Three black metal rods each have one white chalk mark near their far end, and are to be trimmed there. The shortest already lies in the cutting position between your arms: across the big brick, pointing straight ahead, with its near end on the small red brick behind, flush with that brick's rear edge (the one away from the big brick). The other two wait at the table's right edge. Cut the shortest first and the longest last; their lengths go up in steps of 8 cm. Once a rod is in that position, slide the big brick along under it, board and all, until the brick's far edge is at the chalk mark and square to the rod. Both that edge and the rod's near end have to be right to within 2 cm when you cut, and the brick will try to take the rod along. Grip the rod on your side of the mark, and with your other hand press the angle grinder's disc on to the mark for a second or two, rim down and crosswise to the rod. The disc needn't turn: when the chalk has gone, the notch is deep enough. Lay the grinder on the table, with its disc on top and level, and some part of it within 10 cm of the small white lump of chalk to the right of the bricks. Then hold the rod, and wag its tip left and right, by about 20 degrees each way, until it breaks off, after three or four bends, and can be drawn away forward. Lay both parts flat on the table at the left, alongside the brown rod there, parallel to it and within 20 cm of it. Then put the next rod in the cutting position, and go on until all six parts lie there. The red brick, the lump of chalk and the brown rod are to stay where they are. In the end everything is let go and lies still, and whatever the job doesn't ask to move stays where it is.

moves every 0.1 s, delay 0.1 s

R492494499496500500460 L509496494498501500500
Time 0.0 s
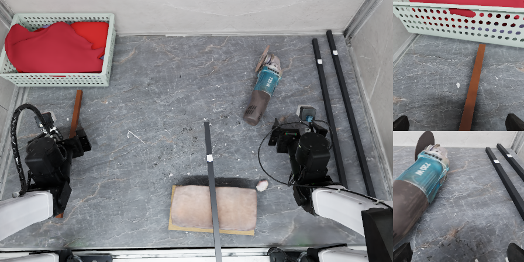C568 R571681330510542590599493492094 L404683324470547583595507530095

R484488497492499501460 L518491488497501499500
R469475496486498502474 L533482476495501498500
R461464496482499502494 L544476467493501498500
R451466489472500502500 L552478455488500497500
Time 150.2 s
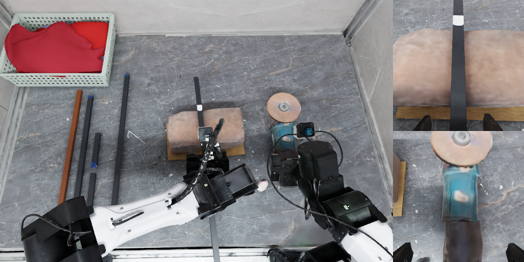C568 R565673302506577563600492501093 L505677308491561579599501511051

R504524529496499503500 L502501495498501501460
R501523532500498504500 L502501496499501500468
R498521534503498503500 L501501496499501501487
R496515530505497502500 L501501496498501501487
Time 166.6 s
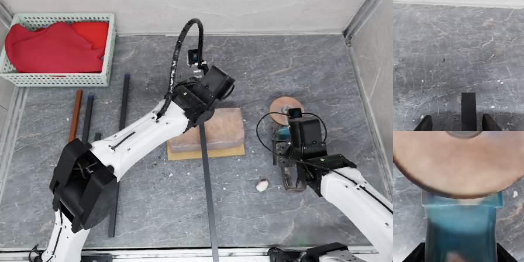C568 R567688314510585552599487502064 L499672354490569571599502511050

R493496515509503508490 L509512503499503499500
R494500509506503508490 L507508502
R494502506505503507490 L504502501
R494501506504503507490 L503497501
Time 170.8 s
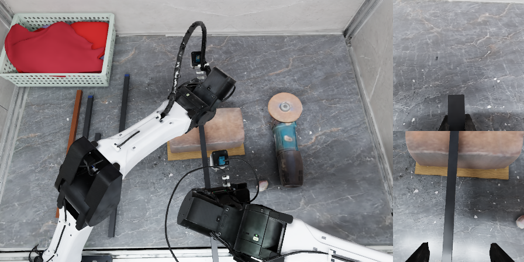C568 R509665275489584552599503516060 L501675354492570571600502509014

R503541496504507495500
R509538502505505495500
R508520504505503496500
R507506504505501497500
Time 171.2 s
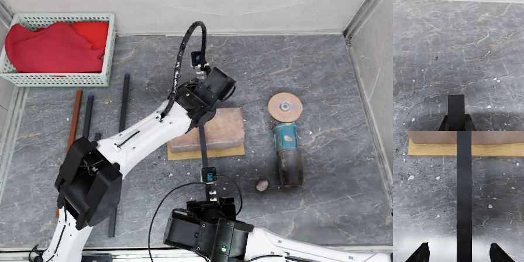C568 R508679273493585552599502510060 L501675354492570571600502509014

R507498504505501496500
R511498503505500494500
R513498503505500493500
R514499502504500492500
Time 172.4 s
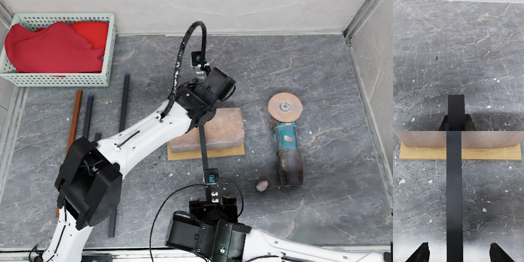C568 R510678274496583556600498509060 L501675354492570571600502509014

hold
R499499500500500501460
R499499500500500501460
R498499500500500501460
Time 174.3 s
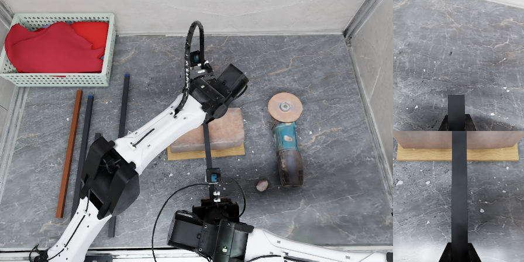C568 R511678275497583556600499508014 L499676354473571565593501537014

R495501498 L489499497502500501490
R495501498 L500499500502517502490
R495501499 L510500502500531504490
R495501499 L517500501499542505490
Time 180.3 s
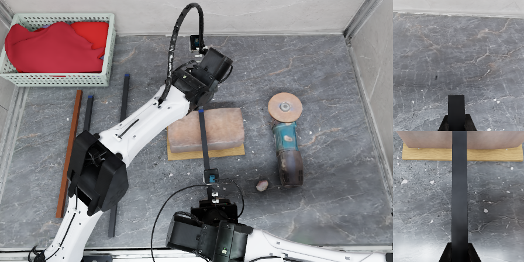C568 R510678274495582557599499510019 L500673364493571570600501509014

R500493500499501500525 L457497493500502500490
R500490501 L442479495503502497490
R501480501500503502500 L431461500507503493490
R502470501500504502500 L429454504510505490490
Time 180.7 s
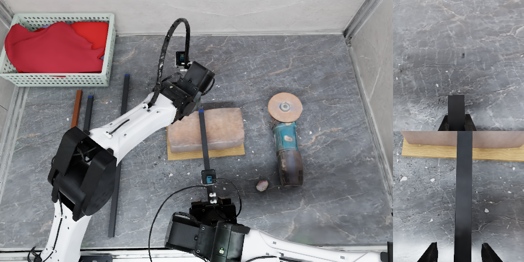C568 R509679274496583556599497512044 L481682358486576563599510510014

R510453505500505502500 L430465502509507491490
R520443509500505502500 L432481499507508492490
R545447520500506501500 L436496497506510494490
R566458529499506500500 L437504496506511494490
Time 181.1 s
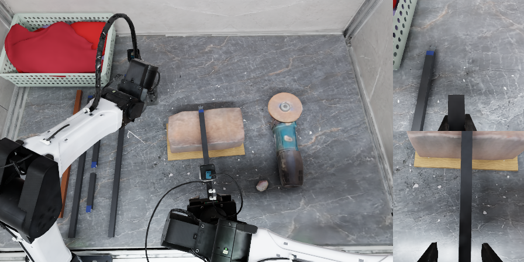C568 R510666277493582557599500511044 L452680355488576563599506512014

R580475533498506498500 L441507498507511495490
R583489531498503497500 L444507501508511494490
R578497529497500496500 L458507505510511495490
R572497530498498498500 L470508507511511495490
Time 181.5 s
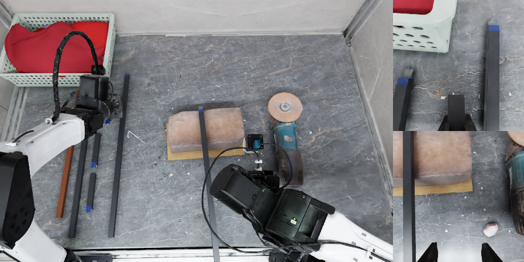C568 R537660290501582557600499500044 L428692349490579560599504510014

R560494529499496500500 L490503510511511496490
R551493528500495502500 L502502512511510496490
R536493522500493503500 L510504512509509497490
R525493518501493503500 L510507508507507497490
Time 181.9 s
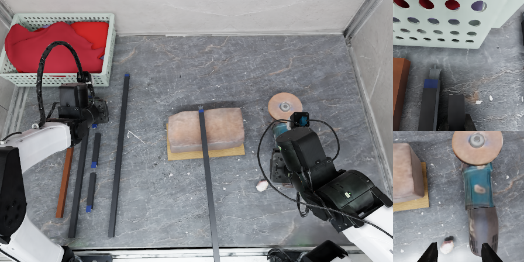C568 R558660300505584554600497497044 L422696350494576564600503506014

R510494510502493503500 L509503506505506497490
R500494505502495504500 L508500504504505497490
R496493503503497504500 L508500501503505498490
R498494502502500504500 L508500501503505498490
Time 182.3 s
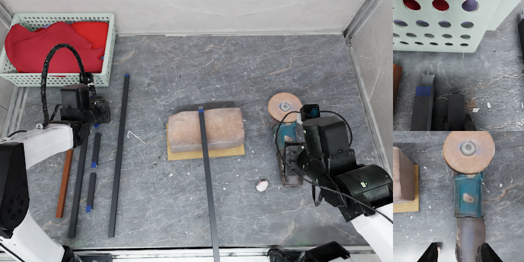C568 R561660302501584554600496504044 L423696352495575566600502505014

R499494501503502504500 L507500500502505498490
R500494501502502504500 L506500500502504498490
R500494501502503504500 L506500500502504498490
R501494501502502503500 L505500500501503498490
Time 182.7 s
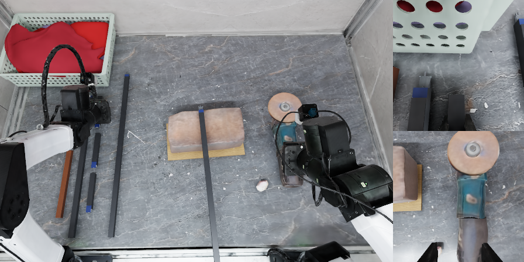C568 R560659302499584554600498505044 L424696352497573568600502503014

R501494501502502503500 L503500500
R500495501502502502500
R500497501
R500498501
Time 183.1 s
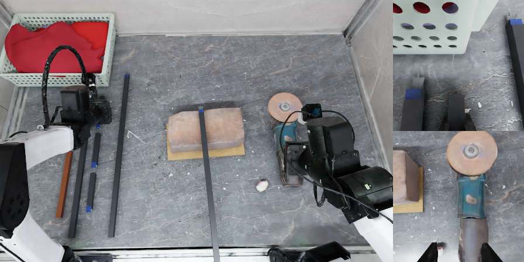C568 R561658302498583555600500503044 L425696352499573568600500501014

hold
hold
L499501499500499500519
L499501499500499500519
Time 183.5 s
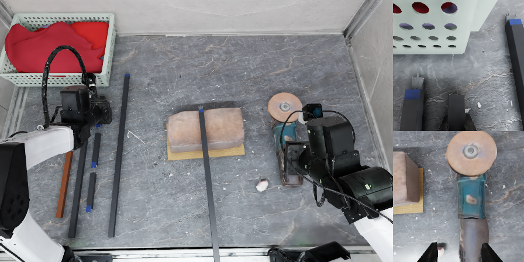C568 R561658302498583556600500502044 L425696352500573568600500501015

L499500500500499500517
hold
hold
hold
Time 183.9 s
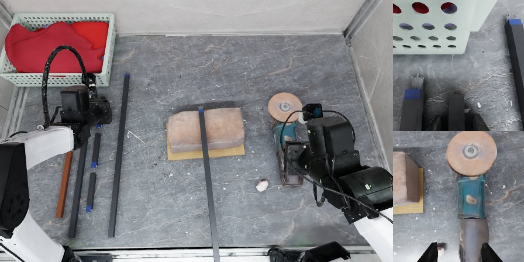C568 R561658302498583556600500502044 L425696352500573568600500501032

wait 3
L500489499499500500500
L500478499498499500500
L502458497496499500533
L504438494495499500533
L516425481496499500518
L526427463494498500500
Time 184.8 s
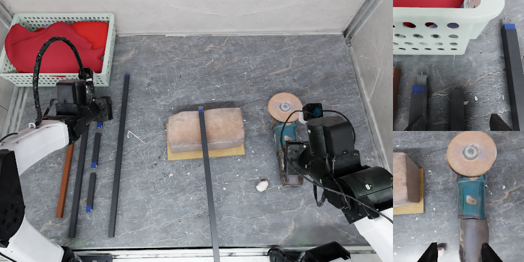C568 R560658302498583556600500502044 L425684351499576565600499502065

L541451441491499500500
L546473429488498500500
L544486423488496501500
L540493420488495502500
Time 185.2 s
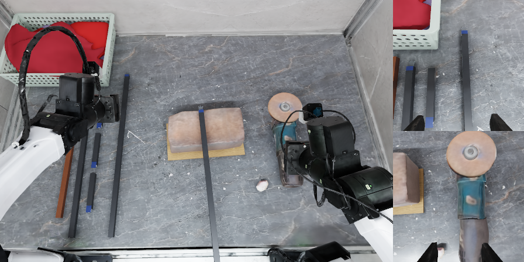C568 R561658302498583556600500502044 L443670334502579561600498499065

L537492422489494502500
L535489424491493502500
L533488425491492502500
L532489425491491503500
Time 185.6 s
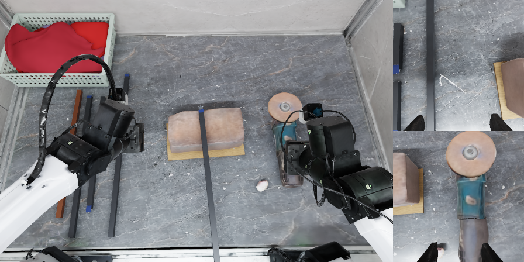C568 R561658302499583556600500502044 L460668311504585553600497497065

L530487426491490503500
L531482430493490502500
L531482432494489502500
L530486433493489504500
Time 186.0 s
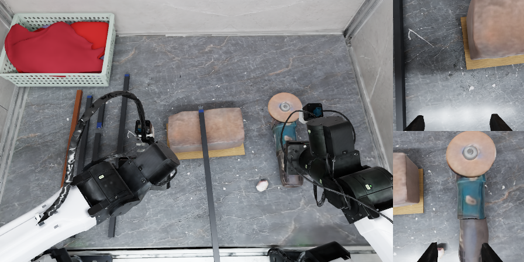C568 R561658302499583556600500502044 L478664288505589545600496498065

L535493438493489505500
L539496444493490506500
L546503457493490505500
L552508466493491505500
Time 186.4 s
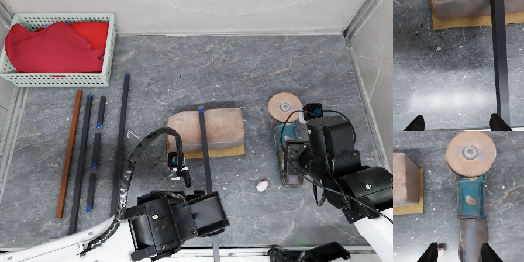C568 R561658302499583556600500502044 L497663270503592538600496501065

L542524476494492505500
L531537480494494505500
L509540486496496505500
L502535491497497503500
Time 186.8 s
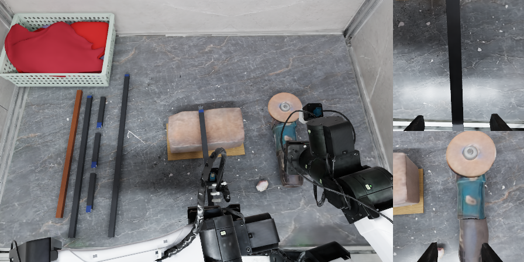C568 R561658302499583556600500502044 L512674265498594534600499508065

L497520494
L496510495
L496504495
L493503495499501503500
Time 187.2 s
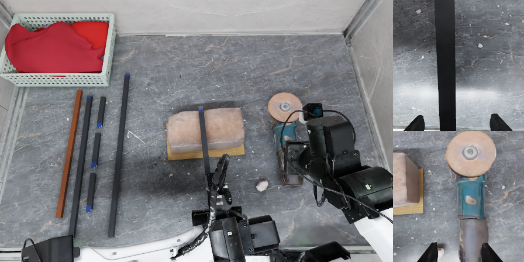C568 R561658302499583556600500502044 L513678265500594533599497509065

L492503495499501504500
L491503495499501505500
L492501495499501504500
L492501496500501504500
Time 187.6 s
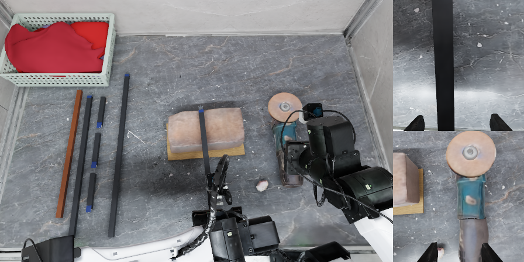C568 R561658302499583556600500502044 L513679264499594533600497509065

L493500498500500503500
L495500499
L497500500
hold
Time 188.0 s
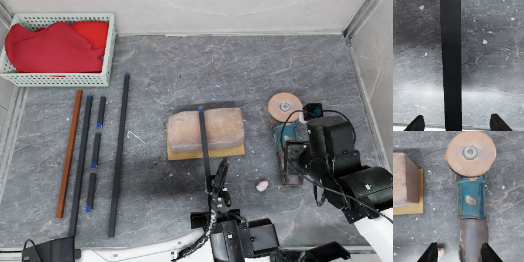C568 R561658302499583556600500502044 L511679263497595532600500509065

hold
hold
hold
L500500501500500500460
L500499501500500500460
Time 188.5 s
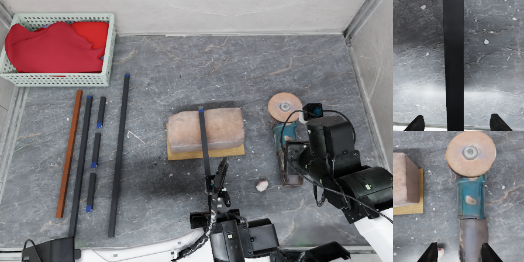C568 R561658302499583556600500502044 L511679263497595532600500509047

L500500501500500500460
L500500501500500500475
L500500501500500500485
L501500501500501500487
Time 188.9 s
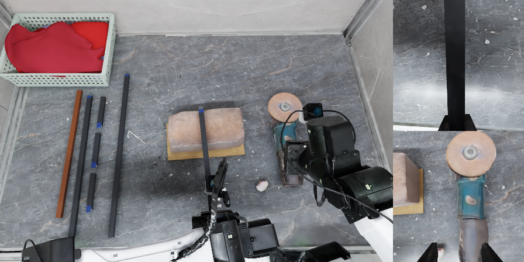C568 R561658302499583556600500502044 L511679263496595532600501509014

L501500501500500500487
L501500501500500500487
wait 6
L502485502501500498490
L503470504502500497490
L495456519503501497490
L487446534503502496490
L471455555503502496490
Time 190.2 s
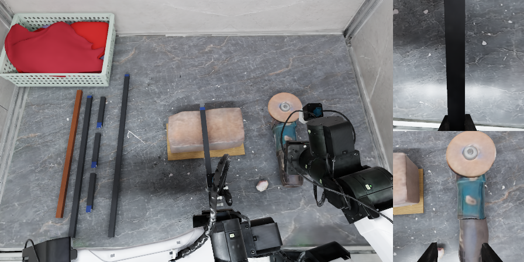C568 R561658302499583556600500502044 L511674266496595532600501508014

L459462570503503496490
L455470576503504495490
L457479575503507495490
L463483573503509495490
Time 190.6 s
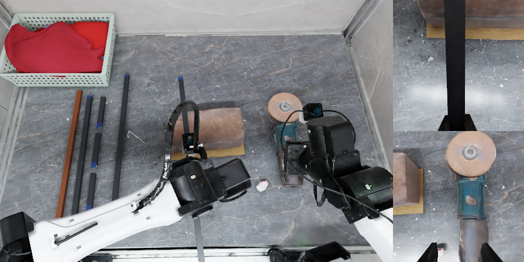C568 R561658302499583556600500502044 L493668289493595530599504513014

L468483573503511494490
L470481575505511493490
L471480577506511493490
L467484575507511493490
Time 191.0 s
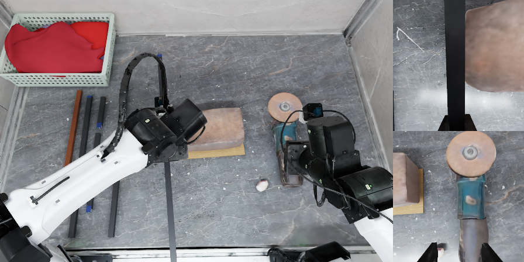C568 R561658302499583556600500502044 L477669311493596527599504510014

L463492572507511493490
L452506553507510495490
L445515537508509495490
L443523522508509496490
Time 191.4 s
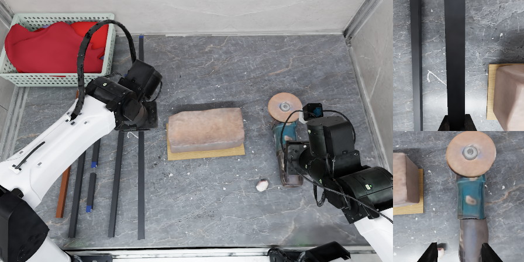C568 R561658302499583556600500502044 L458675326495597525600504507014

L443520515510508495490
L456510520515507494490
L468505527519507493490
L486499530519506494490
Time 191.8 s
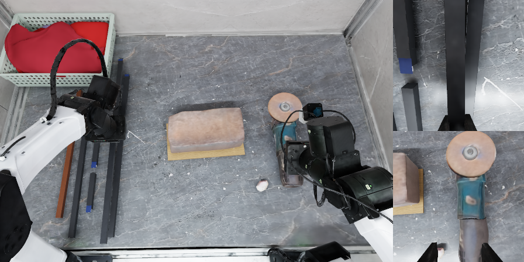C568 R561658302499583556600500502044 L436690323495598519600504505014

L496498528517506494490
L502498521513505495490
L503501517510503496490
L502505512507502497490
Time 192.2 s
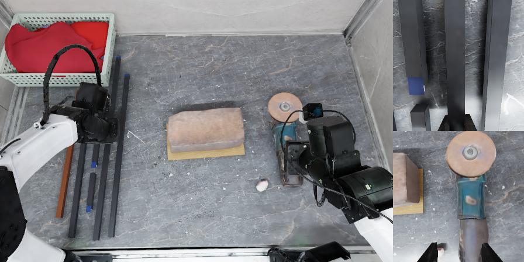C568 R561658302499583556600500502044 L434694325497597524600502501014

L501511507504501497490
L501508506504501497490
L501505504503501498490
L501502502
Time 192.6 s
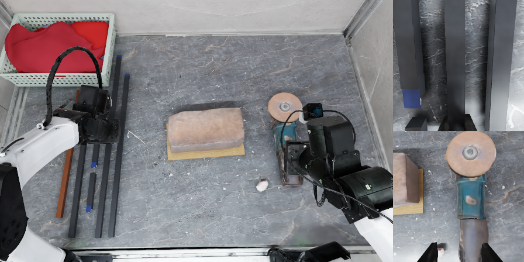C568 R561658302499583556600500502044 L434697326498596527600502501014

L501500502
hold
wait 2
L501497501501501498514
L501494501501501498513
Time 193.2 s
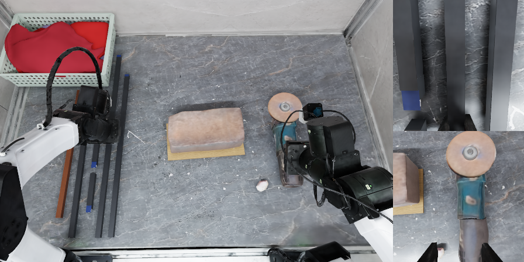C568 R561658302499583556600500502044 L434697326498596527600501501015

L501494501501501499512
L502494501
L502482501
L502470501
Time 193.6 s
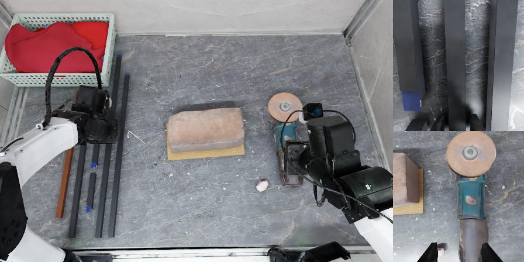C568 R561658302499583556600500502044 L434697326499596527600501500026

L502447498501500499540
L502424499504500499540
L503410493505500499526
L503409484504500499505
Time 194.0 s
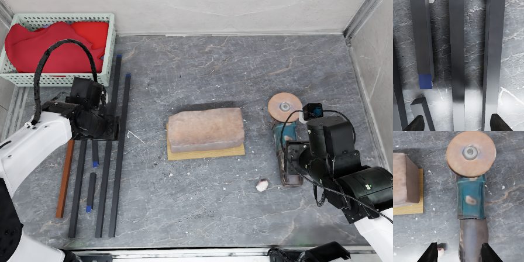C568 R561658302499583556600500502044 L434681326499596527600501500068

L501428477
L501446474
L502468480
L503480486
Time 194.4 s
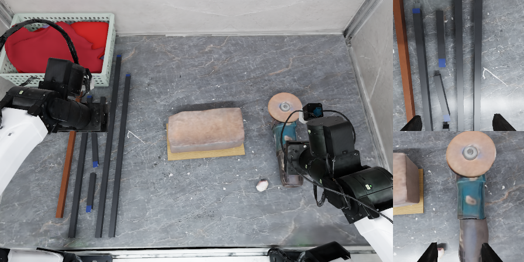C568 R561658302499583556600500502044 L433664321499596527600501499070

L503485493
L504485498503499499500
L505484501505499498500
L505483502505499498500
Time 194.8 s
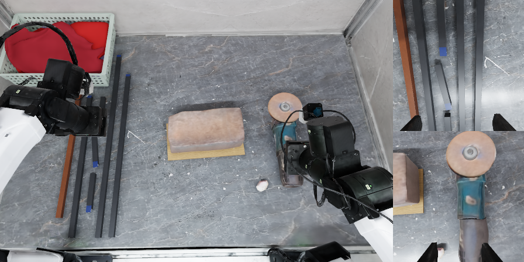C568 R561658302499583556600500502044 L433665319498597524600502500070

L504484503505499498500
L503488503504499499500
L501495502
hold
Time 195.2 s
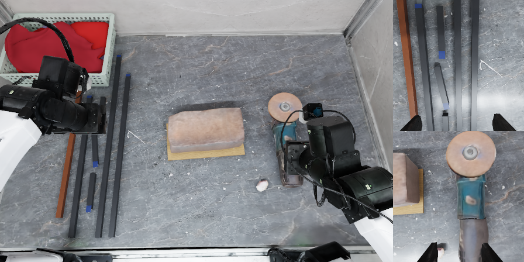C568 R561658302499583556600500502044 L434660319500596528600500500070

L500502500
hold
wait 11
L495511497500500500460
L491521494500500500460
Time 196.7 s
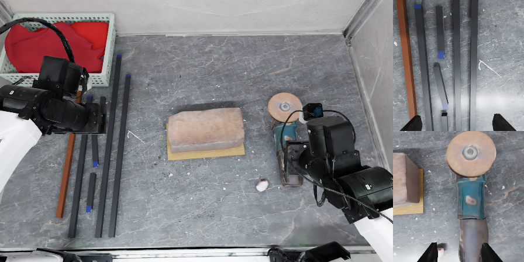C568 R561658302499583556600500502044 L434661319500596528600500501052

L484535490500499500476
L480539489
L477541493505499499500
L478541496506499499500
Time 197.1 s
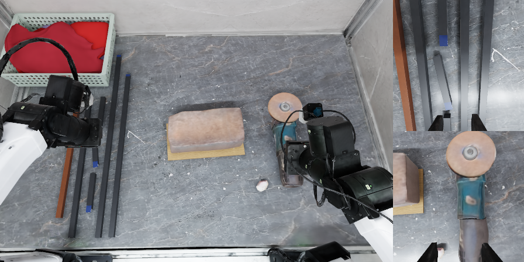C568 R561658302499583556600500502044 L429676312499598522600501502028

L484540502507500499500
L488538507507501499500
L493528511508501499500
L496522512507501499500
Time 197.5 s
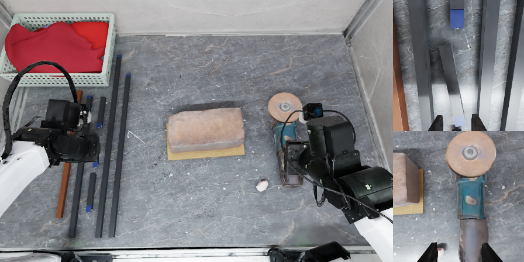C568 R561658302499583556600500502044 L425689309499597524600500503028

L497517511505501500500
L497515508503501500500
L497514506
L497515503
